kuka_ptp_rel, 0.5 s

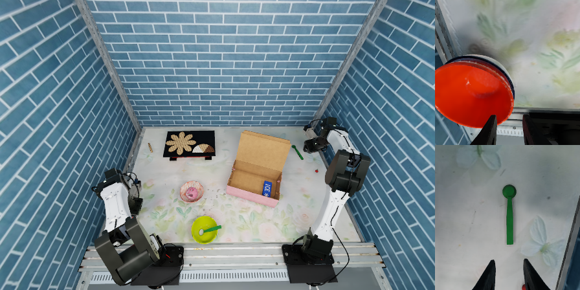R joints -19 127 109 -52 -10 -32, 495 -441 96, 37 6 -93, 25 -97 4, 31. L joints 34 69 49 -67 -7 38, 144 425 106, -4 12 -99, -7 -99 -12, 30. Camera -135 77 889, 64 -2 -77, -1 -100 1

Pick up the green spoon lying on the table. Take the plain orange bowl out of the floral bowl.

R: PTP_REL {A1 0.92, A2 7.47, A3 10.11, A4 -2.31, A5 0.49, A6 0.78}
R: GRIP(30.7)
L: GRIP(29.5)
